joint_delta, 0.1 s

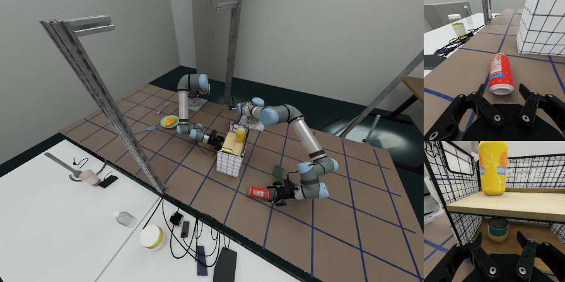R joints 115 -36 84 -157 -22 -72, 498 283 75, -29 90 -34, 95 31 1, 85. L joints -48 -152 -45 -102 46 130, 735 668 43, 20 -76 -62, -96 -26 0, 88. Camera 1221 500 955, -60 -30 -74, -45 89 1

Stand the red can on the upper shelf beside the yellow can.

R500500500500500500499 L491506475528496490501
